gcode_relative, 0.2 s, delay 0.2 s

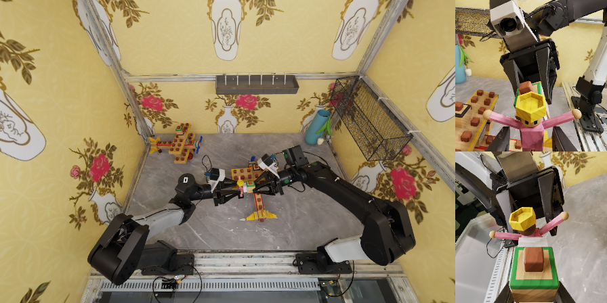R 216 -39 247, -19 94 -30, 91 6 -41, 30. L 214 33 251, 10 -99 3, -99 -10 7, 36. Camera -141 58 882, 65 1 -76, 0 -100 -2

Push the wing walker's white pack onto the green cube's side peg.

T1 G91 G1 X0.1 Y-0.2 Z0.3 A0.0 B0.0 C0.0 S0.0
T2 G91 G1 X-1.6 Y15.1 Z-3.6 A0.1 B0.2 C-0.1 S36.4
